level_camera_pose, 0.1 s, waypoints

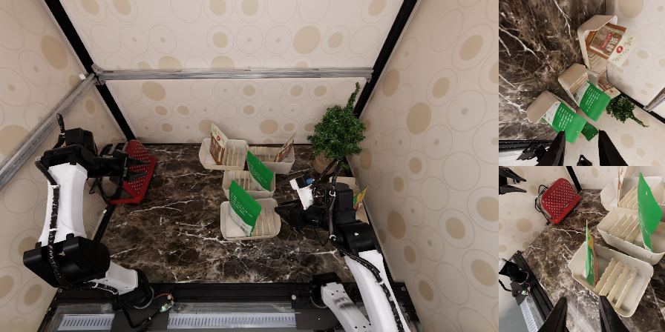R 102 609 327, -75 45 49, 66 42 63, 31. L -358 579 460, 55 67 50, 24 -70 68, 32. Camera 889, 0 78 63, 100 0 0
R525652332425545549566542563031 L410645365555567550524430568032

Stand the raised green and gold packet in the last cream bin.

R525654331425548545565543563032 L410645365554567550524431568032
